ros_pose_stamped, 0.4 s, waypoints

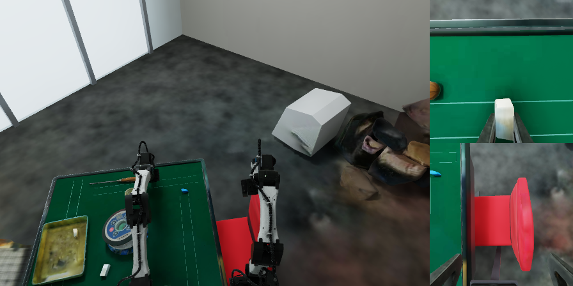R 276 -273 305, 47 0 -88, -1 -100 -1, 94. L 612 207 41, 50 -2 -87, 1 -100 3, 19. Camera -439 4 1328, 70 -10 -71, -14 -99 0
right_pose: {position: {x: 0.2760, y: -0.2726, z: 0.3054}, orientation: {x: -0.970, y: 0.005, z: -0.242, w: 0.003}}
right_gripper: {position: 0.0940}
left_pose: {position: {x: 0.6122, y: 0.2069, z: 0.0410}, orientation: {x: 0.966, y: 0.006, z: 0.258, w: 0.013}}
left_gripper: {position: 0.0186}

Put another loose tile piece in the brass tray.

right_pose: {position: {x: 0.2759, y: -0.2725, z: 0.3055}, orientation: {x: -0.970, y: 0.005, z: -0.242, w: 0.003}}
left_pose: {position: {x: 0.5881, y: 0.2253, z: 0.1120}, orientation: {x: 0.967, y: 0.048, z: 0.250, w: 0.011}}
left_gripper: {position: 0.0000}
